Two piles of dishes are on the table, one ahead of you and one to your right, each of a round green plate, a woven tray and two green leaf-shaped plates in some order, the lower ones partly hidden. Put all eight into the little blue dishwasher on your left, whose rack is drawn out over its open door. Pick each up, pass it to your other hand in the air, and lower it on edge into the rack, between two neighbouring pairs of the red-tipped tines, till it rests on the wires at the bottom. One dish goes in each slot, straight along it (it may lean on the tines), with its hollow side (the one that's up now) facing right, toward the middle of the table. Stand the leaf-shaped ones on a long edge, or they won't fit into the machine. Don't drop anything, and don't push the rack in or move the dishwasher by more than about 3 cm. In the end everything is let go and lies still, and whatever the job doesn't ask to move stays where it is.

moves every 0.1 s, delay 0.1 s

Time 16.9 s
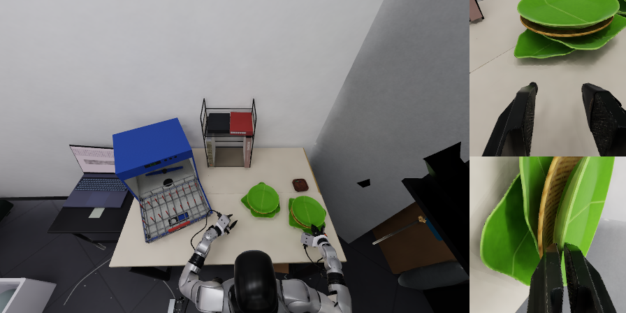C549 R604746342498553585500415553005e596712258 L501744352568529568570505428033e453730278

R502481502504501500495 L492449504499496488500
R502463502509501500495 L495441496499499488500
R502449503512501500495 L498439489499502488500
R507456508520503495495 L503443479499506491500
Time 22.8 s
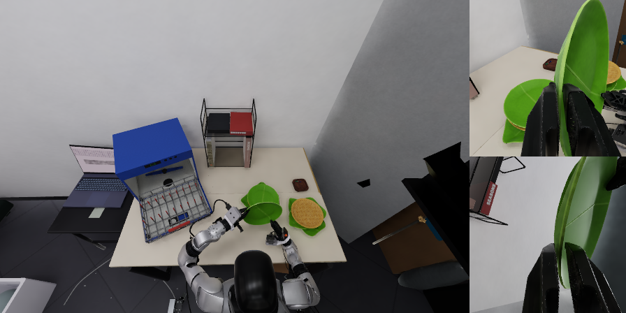C549 R545721340441443557475446420015e579733270 L517696340578514561561510421006e452714295

R509510493 L502495500
R520516491497503501500 L494493506502496498496
R528519490496504501500 L487492513503492497496
R533506508491509504500 L472491524503485496496
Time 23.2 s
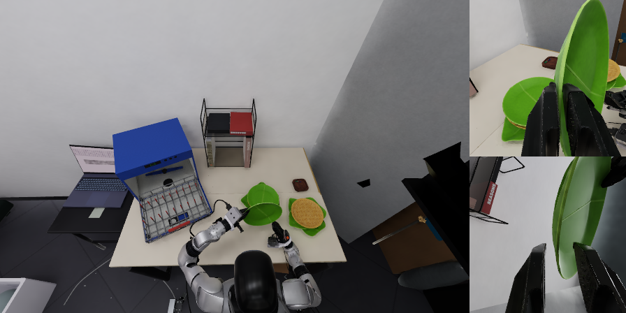C549 R549724337442442557475445420023e580733269 L517697341577515562561509422006e452714295

R535493525485513506500 L462488533504480496496
R532488536479515509500 L447486539505473496496
R528489538477513511500 L438486541506470496496
R523497536475511511500 L428487538507467496496
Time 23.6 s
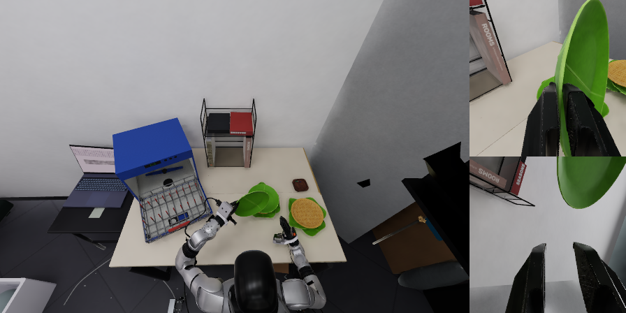C549 R559723346455451575469430436023e584730268 L502696351560512579579509439006e450714292

R520503533474509510500 L424486534507467497496
R514509528472506509500 L421485527507467498496
R510512525472504509500 L420485521507467499496
R504515519471502508500 L418486513507467500496
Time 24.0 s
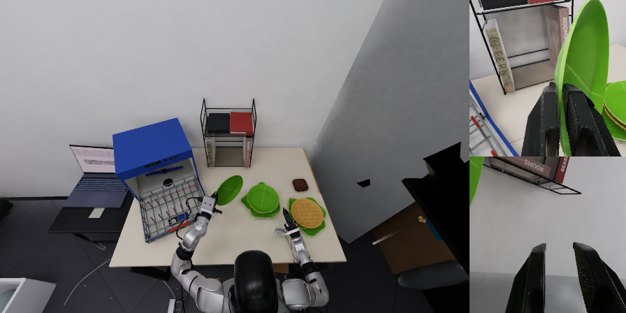C549 R565725357467474591472411465023e586727270 L476696362525509596596509475006e446715287

R501517514471501507500 L417486507507467501496
R497518507471499505500 L416485499508467502496
R494519503471498504500 L416484493508468502496
R491519497472496503500 L417483485508468504496
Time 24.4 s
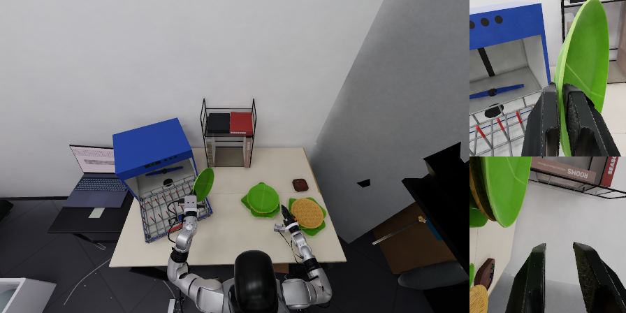C549 R564731362468506595478403499023e589724273 L448696363486506599598511513006e444715283

R489518493473495502500 L418482480507467505496
R489516489476495501500 L421481473507468506496
R489514488478495500500 L423479468507468506496
R491512487482495499500 L430479463507470507496
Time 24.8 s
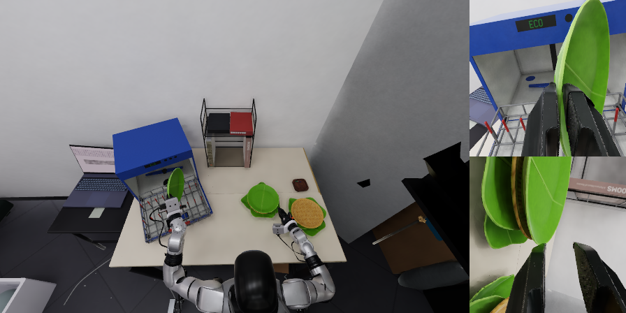C549 R560738359463534586478406528023e591721275 L420694356450501587586515549006e442715279

R493509488485495499500 L439478462507472507496
R495507490489497499500 L451479465506476507496
R497504493492498499500 L460478468505480507496
R500502496496499499500 L472481475504485506496
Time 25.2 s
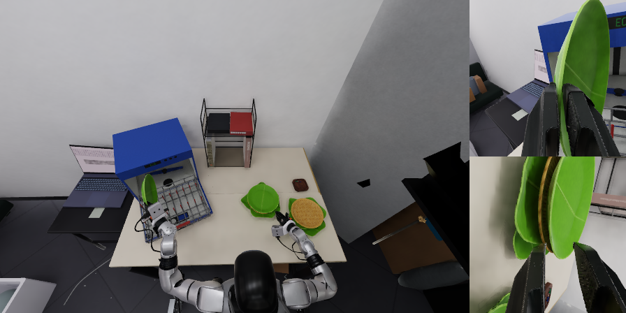C549 R557741355459549577476413542023e592719276 L401691344426495567565518574006e440714275

R502500498 L479484480504489505496
R503500499 L489486488504494504496
R504500500 L495487492503497504496
R504500500 L499487495503498503496
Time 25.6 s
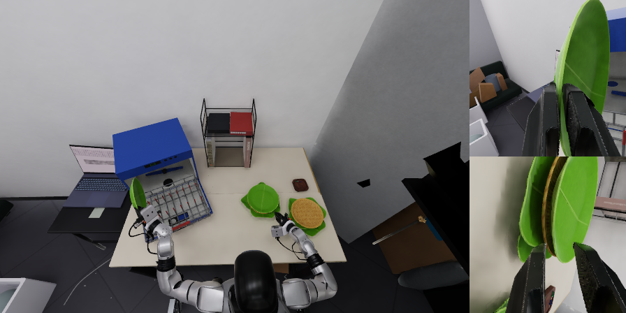C549 R556741354459550576475414544023e592718276 L394689338419493558556519580006e440713274

R504500500 L500488496503499503496
R504500500 L500488497503499503496
R504500500 L501489497503499503496
R504500500 L501489498503499503496
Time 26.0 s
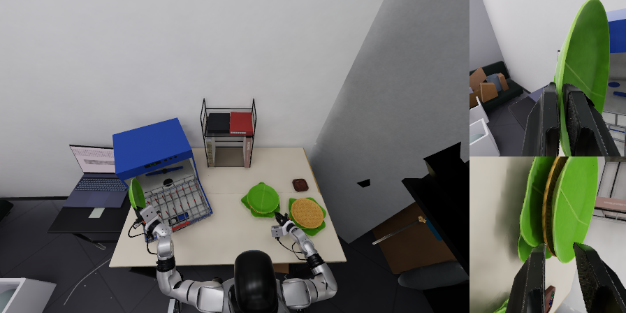C549 R556741354459550576475414544023e592718276 L394689338419493558556519581006e440713274

R504499500 L501489498503499503496
R503499500 L501489498503500503496
R502499501 L501490498502500503496
L501490498502500503496
